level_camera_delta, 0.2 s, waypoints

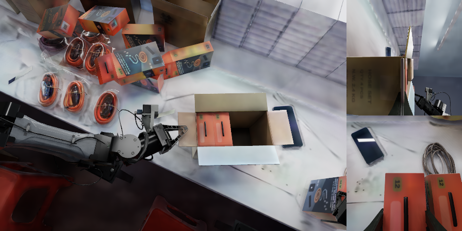R 465 622 1, 30 79 53, 89 -3 -46, 51. L 31 626 196, 88 12 45, 14 -99 0, 2. Camera 805, 0 93 36, 100 0 0

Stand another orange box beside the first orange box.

R493519504502497504459 L500500500500500500498
